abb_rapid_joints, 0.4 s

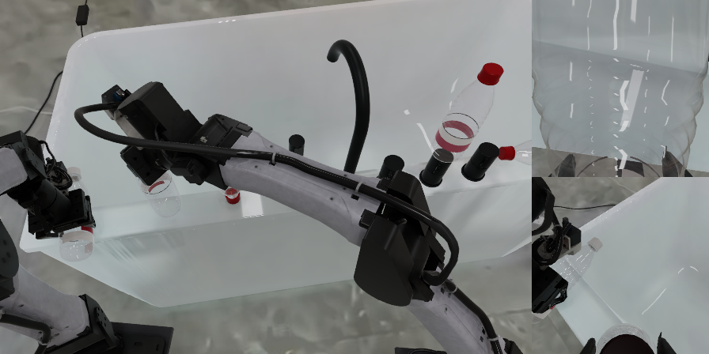R joints 64 136 132 -32 5 3, 301 272 776, 43 69 -58, 85 -53 0, 39. L joints 31 90 48 -44 1 7, 227 443 600, 9 4 -100, 41 -91 0, 58. Camera -84 -4 1285, 56 8 -83, 9 -100 -4
T_ROB_R: MoveAbsJ [63.9,135.8,131.6,-32.1,5.5,3.4], vmax, fine, tool0;
T_ROB_R: g_MoveTo 38.9;
T_ROB_L: MoveAbsJ [30.9,89.6,48.5,-44.2,1.4,7.0], vmax, fine, tool0;
T_ROB_L: g_MoveTo 58.0;

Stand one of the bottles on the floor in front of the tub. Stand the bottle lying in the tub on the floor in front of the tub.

T_ROB_R: MoveAbsJ [63.8,133.9,131.2,-33.9,5.3,3.5], vmax, fine, tool0;
T_ROB_R: g_MoveTo 31.1;
T_ROB_L: MoveAbsJ [31.0,87.9,51.6,-48.8,1.4,7.0], vmax, fine, tool0;
T_ROB_L: g_MoveTo 49.9;
